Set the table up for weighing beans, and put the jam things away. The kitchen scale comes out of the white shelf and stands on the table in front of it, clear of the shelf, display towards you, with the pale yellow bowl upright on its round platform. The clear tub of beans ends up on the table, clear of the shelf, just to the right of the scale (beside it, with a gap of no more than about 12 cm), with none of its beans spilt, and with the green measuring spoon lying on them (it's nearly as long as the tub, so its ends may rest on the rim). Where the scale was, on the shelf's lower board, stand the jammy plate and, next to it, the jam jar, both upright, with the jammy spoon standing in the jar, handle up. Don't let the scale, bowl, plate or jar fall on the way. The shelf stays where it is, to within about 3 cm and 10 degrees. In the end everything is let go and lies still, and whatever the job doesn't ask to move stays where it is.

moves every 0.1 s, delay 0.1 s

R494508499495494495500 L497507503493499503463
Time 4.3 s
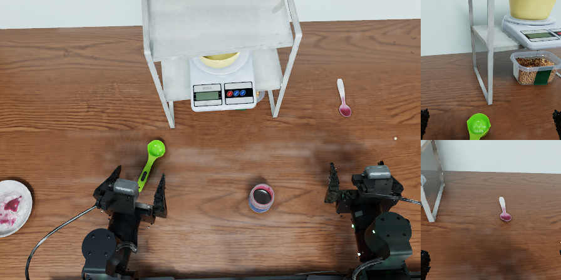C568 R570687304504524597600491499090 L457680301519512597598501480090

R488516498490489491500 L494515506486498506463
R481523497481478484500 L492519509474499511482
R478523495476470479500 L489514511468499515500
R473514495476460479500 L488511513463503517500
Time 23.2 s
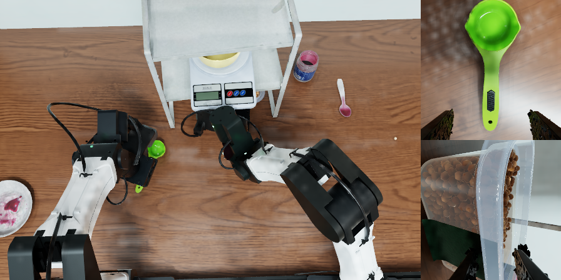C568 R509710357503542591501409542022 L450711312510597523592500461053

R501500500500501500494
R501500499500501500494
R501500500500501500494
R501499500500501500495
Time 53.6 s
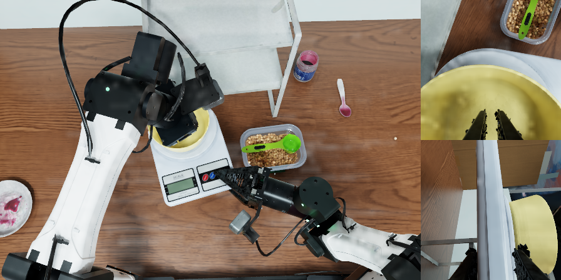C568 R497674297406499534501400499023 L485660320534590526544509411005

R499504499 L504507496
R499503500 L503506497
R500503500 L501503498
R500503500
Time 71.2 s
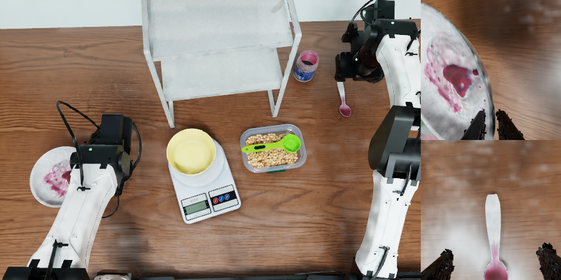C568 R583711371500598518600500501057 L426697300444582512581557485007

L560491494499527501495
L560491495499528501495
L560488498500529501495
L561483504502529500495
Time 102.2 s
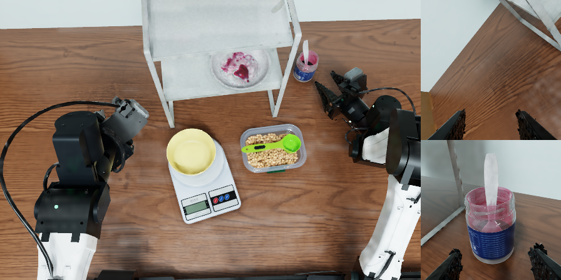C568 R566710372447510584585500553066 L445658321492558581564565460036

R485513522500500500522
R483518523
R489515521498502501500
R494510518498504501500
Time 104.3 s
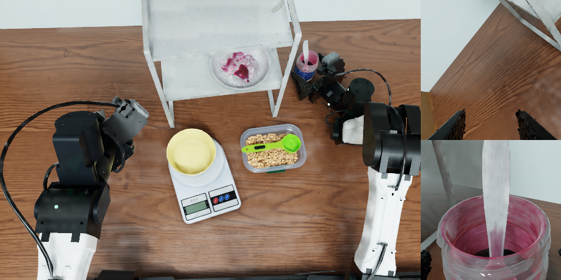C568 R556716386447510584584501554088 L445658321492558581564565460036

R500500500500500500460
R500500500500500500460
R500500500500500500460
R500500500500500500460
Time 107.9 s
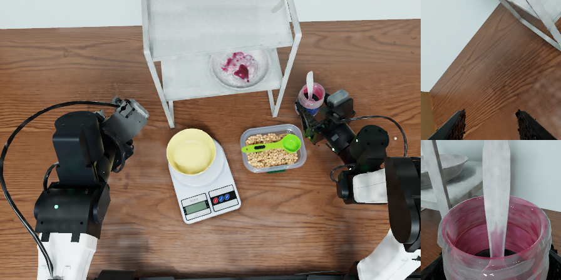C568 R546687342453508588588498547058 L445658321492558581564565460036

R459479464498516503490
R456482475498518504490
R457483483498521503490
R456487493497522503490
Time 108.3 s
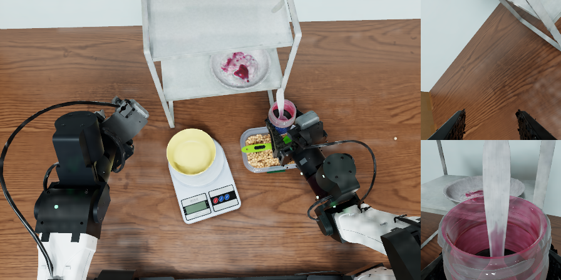C568 R525680328458508590591498542058 L445658321492558581564565460036

R453481501499523503490
R450474510502523505490
R446482512500522504490
R446492516498521502490
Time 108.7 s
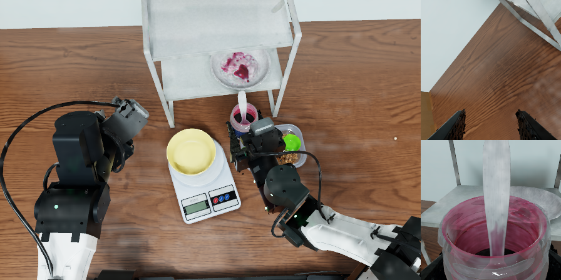C568 R507673326469506595595499532058 L445658321492558581564565460036

R445493519499519502490
R457495525500516502490
R468498528499513502490
R482504533499509501490
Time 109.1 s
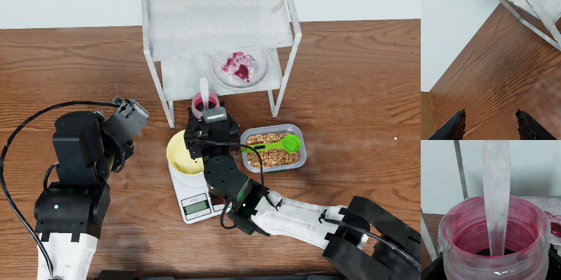C568 R489669332482506598598499518058 L445658321492558581564565460036

R488506536499506501490
R492509540499504501490
R492510543
R488511542
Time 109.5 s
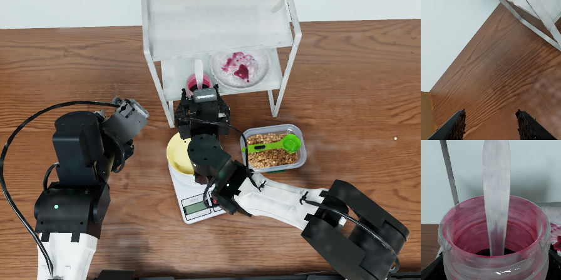C568 R487668344491505599600501509058 L445658321492558581564565460036

R485511541
R485515533497497500490
R486519526496497499490
R487522516496497500490
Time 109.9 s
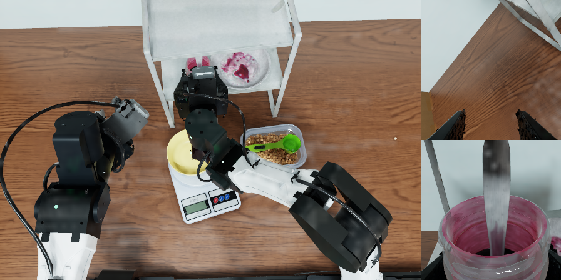C568 R486669353491506599600500509058 L445658321492558581564565460036

R488523511496497501490
R489519508496498501490
R491515507497499501490
R491512507
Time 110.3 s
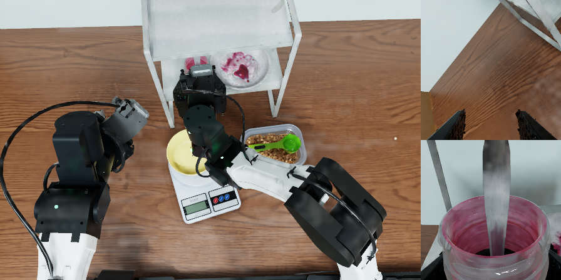C568 R485672355489509599599499511058 L445658321492558581564565460036

R492511507
R492511507
R492511507
R494510505
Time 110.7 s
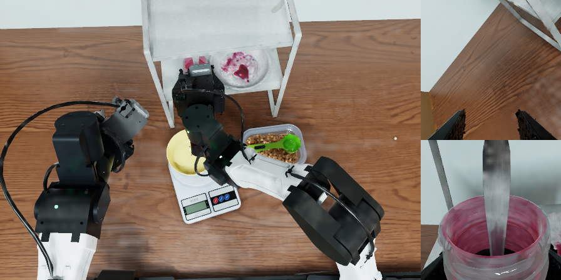C568 R484674356489510599599500511058 L445658321492558581564565460036

R497506503
R498501501
hold
hold
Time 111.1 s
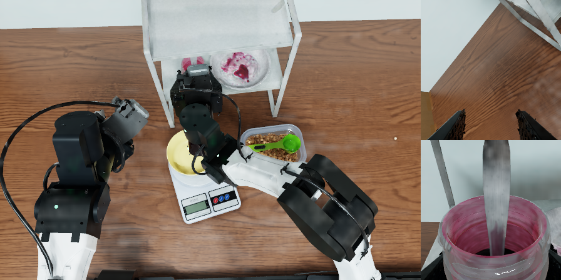C568 R483675357489511599599501511058 L445658321492558581564565460036

hold
hold
R500500500500500499517
R500500500500500499517
R500500500500500500515
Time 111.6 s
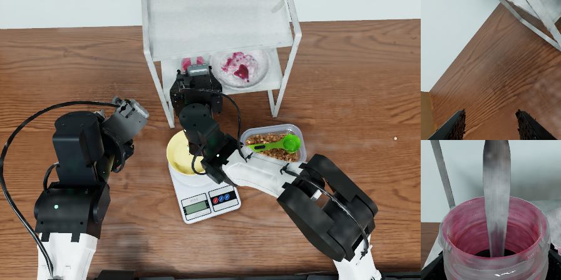C568 R483675357489510599599501511066 L445658321492558581564565460036

R501504499
R502505491
R502506482
R504507473
R506507467
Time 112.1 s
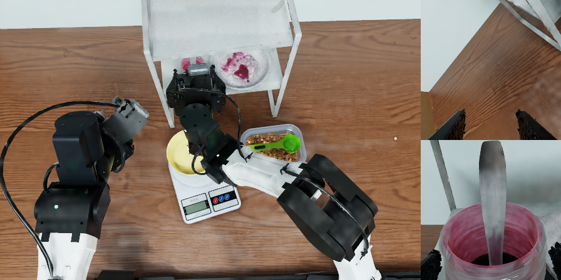C568 R483676356489510599599501511074 L445658321492558581564565460036

R506497460
R507488457
R510480459
R513476462
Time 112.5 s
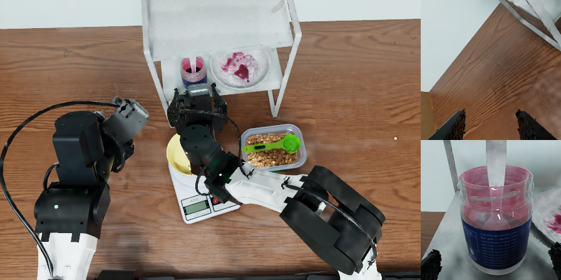C568 R483677345487511599599499513074 L445658321492558581564565460036

R517468469
R519463474
R518466480
R515472482
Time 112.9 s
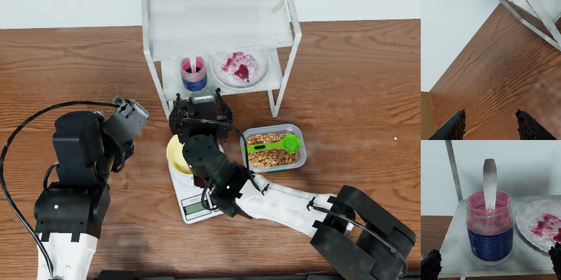C568 R486666338488510599599500512074 L445658321492558581564565460036

R510488486
R506498489
R505503491
R505503491
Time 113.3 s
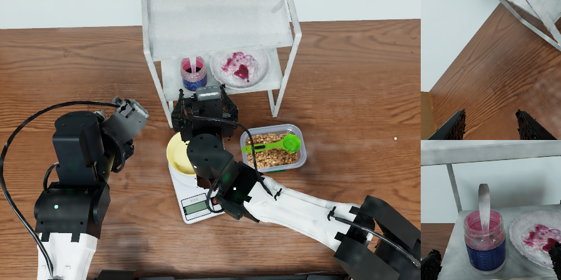C568 R488660336489509599599502511074 L445658321492558581564565460036

R505503491
R505503491
R504501493
R503500496
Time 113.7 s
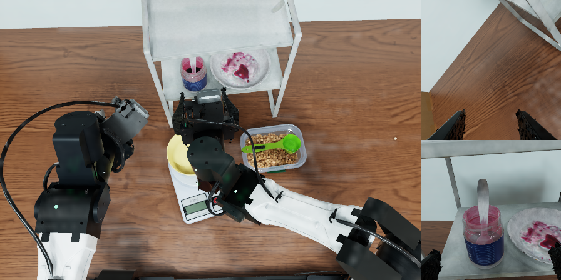C568 R489661335489510599599501511074 L445658321492558581564565460036

R502500498
hold
hold
hold
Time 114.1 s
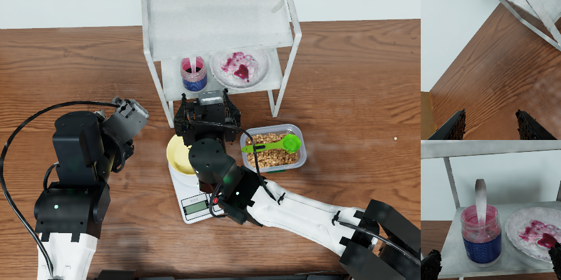C568 R490661334489510599599501511074 L445658321492558581564565460036

hold
hold
hold
hold
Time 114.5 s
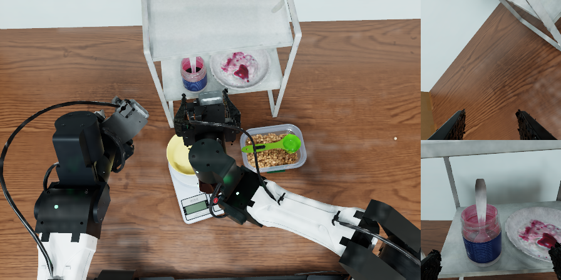C568 R490661334489510599599501511074 L445658321492558581564565460036

hold
hold
hold
hold
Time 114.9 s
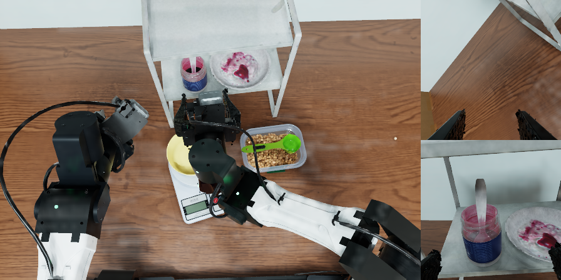C568 R490661334489510599599501511074 L445658321492558581564565460036

hold
hold
hold
hold
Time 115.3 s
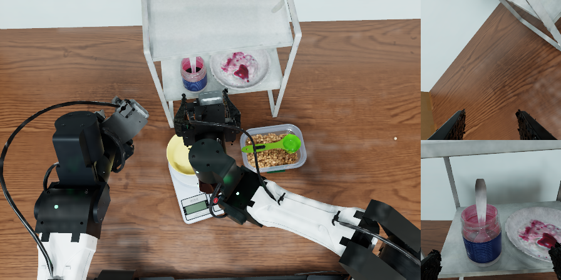C568 R490661334489510599599501511074 L445658321492558581564565460036

done
